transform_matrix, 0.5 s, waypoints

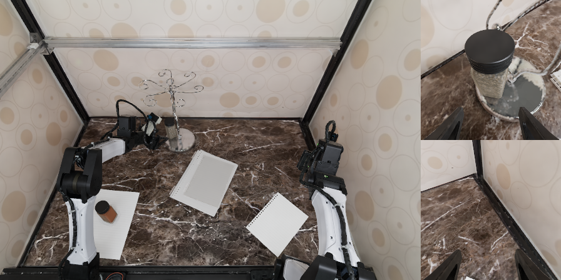R 333 -441 222, 70 -39 -60, -49 -87 0, 65. L 575 150 76, 59 -62 -52, -72 -70 1, 68. Camera -124 -57 886, 64 -2 -77, -1 -100 1
right matrix: 0.518 -0.491 0.700 0.333 -0.295 -0.871 -0.393 -0.441 0.803 -0.003 -0.596 0.222; gripper: 0.065
left matrix: 0.364 -0.719 0.593 0.575 -0.370 -0.695 -0.616 0.150 0.855 0.005 -0.519 0.076; gripper: 0.068

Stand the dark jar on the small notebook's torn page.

right matrix: 0.519 -0.491 0.700 0.332 -0.295 -0.871 -0.393 -0.441 0.802 -0.003 -0.597 0.222; gripper: 0.066
left matrix: 0.372 -0.714 0.593 0.617 -0.367 -0.700 -0.612 0.111 0.853 0.010 -0.522 0.078
